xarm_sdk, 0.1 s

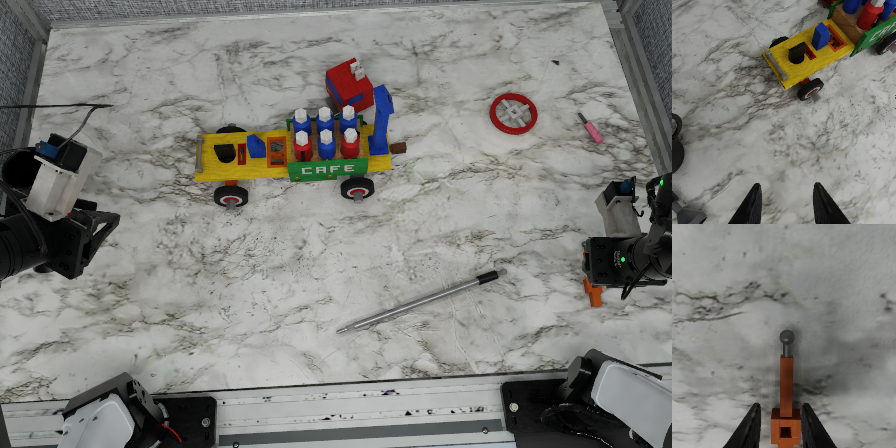R 196 -376 34, 23 0 -97, -6 -100 -2, 27. L 239 313 212, 57 -34 -75, -51 -86 0, 34. Camera -24 27 790, 38 -1 -93, -5 -100 -1
right.set_servo_cartesian([196.0, -376.3, 33.7, -179.0, -13.3, -3.6])
right.set_gripper_position(256)
left.set_servo_cartesian([238.7, 312.7, 212.1, 179.7, -41.8, -30.2])
left.set_gripper_position(314)

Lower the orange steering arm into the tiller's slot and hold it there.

right.set_servo_cartesian([203.3, -380.5, 25.9, -180.1, -14.3, -3.8])
right.set_gripper_position(259)
left.set_gripper_position(318)
